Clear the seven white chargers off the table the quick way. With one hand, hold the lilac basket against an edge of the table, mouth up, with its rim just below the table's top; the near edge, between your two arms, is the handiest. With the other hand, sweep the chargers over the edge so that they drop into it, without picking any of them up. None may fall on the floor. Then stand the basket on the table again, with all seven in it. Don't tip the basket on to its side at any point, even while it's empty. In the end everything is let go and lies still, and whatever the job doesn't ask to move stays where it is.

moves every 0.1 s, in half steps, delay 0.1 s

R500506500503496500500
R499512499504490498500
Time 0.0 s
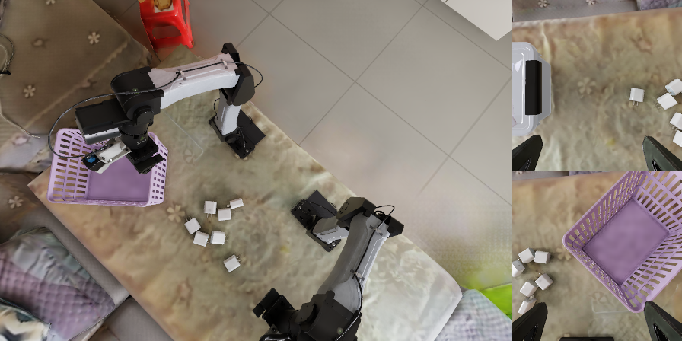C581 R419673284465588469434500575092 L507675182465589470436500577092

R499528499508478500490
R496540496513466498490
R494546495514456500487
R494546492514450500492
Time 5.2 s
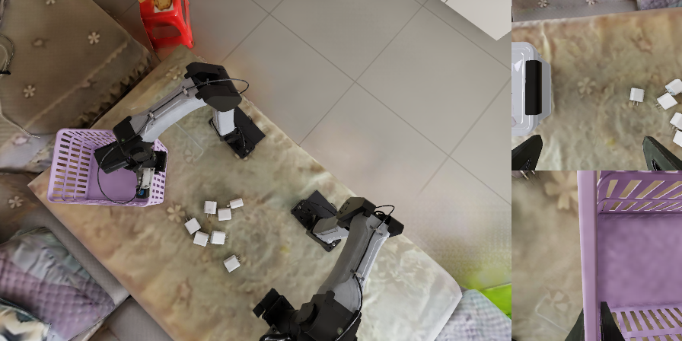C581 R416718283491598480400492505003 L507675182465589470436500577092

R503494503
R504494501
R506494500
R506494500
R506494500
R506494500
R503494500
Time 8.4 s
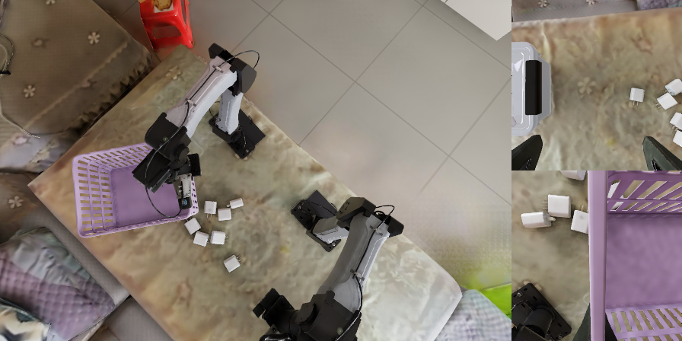C581 R451699273498598478402494480003 L507675182465589470436500577092

R542472485496498516497
R555474483496496516497
R532476489496500516497
R531482493498502514497
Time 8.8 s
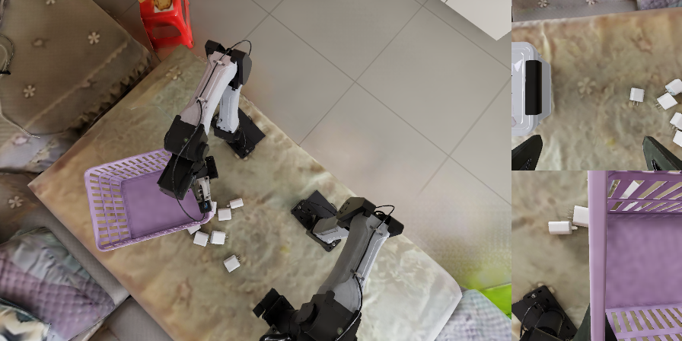C581 R463698269499597477404493472003 L507675182465589470436500577092

R539484493499500516497
R555484491498496514497
R558484494495496514497
R556484496495498514497
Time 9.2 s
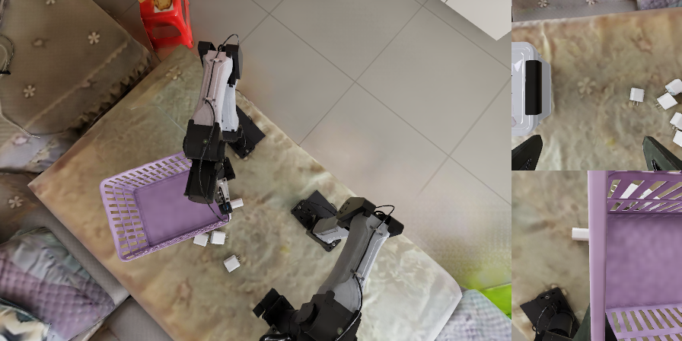C581 R477698268502597478408493462003 L507675182465589470436500577092

R552484497493500516497
R552484500493500516497
R554484501492500514497
R555484500492500514497
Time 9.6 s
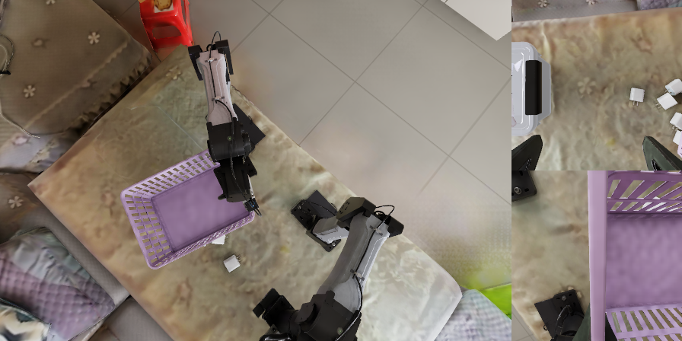C581 R491698271503598479412493453003 L507675182465589470436500577092

R527484492492504514497
R527484495490504513497
R537480499488500513497
R555478506486494512497
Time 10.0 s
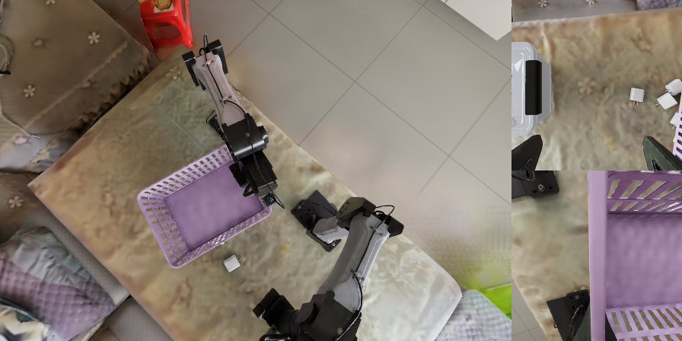C581 R501699275504598481415493447003 L507675182465589470436500577092

R534478496486500512497
R534474499485502510497
R540472505483500512497
R554472513483496509497
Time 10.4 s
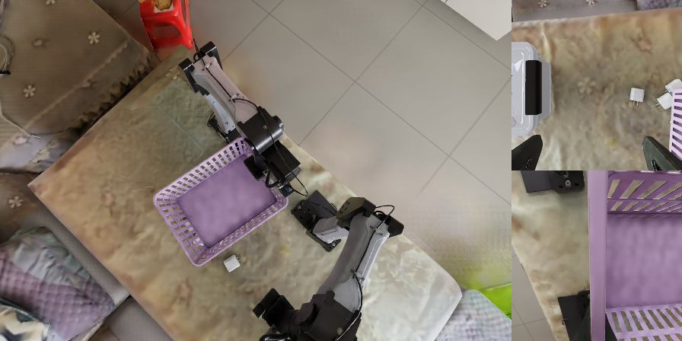C581 R511699281504598483420493440003 L507675182465589470436500577092

R540474502482500508497
R538476506482502505497
R543474513480500506497
R537474507482500505497
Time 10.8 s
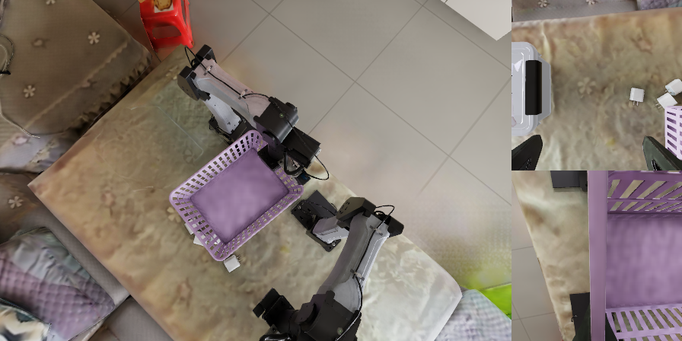C581 R518699288505598483424493436003 L507675182465589470436500577092

R540476510482500505497
R543476516480498503497
R543476513480498503497
R542476517482498502497
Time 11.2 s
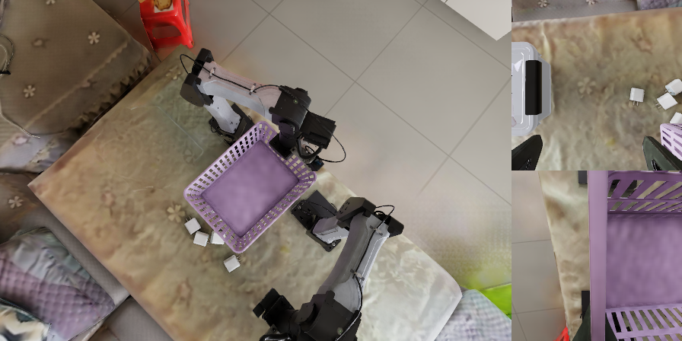C581 R526699296506599484429493430003 L507675182465589470436500577092

R545476523480496501497
R543476521480496501497
R545476526482496499497
R545478531480494498497
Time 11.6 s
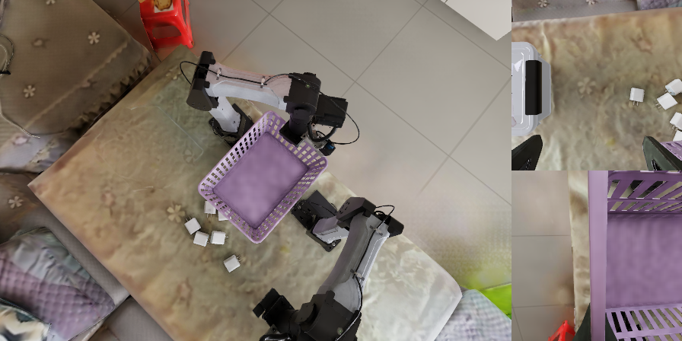C581 R534698306507599485435493424003 L507675182465589470436500577092

R546478533482494496497
R544478538482492496497
R542478543482492496497
R541478547482490496497
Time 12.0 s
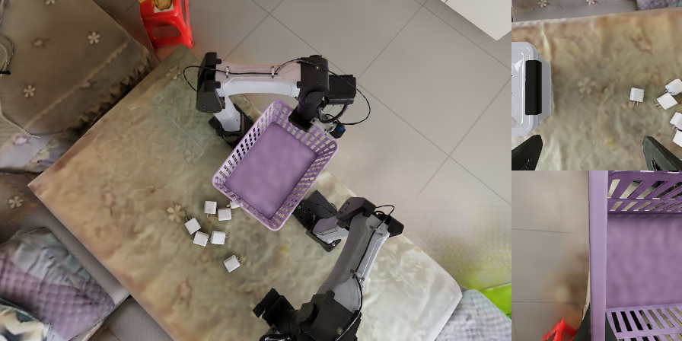C581 R539698318509599486443493418003 L507675182465589470436500577092

R537480548481490493497
R534480551483488492497
R530480556483486492497
R526480528483492492497
